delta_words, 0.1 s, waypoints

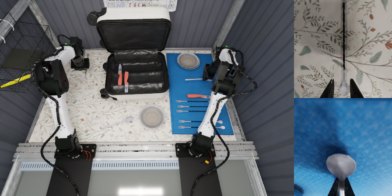R 383 803 633, -20 98 6, 0 6 -100, 9. L -407 774 684, -14 94 30, 99 12 11, 25. Camera 827, 1 86 52, 100 -1 0

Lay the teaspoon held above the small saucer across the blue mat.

R right 1 tipaway 0 close 9 L right 1 down 1 tipaway 0 open 1
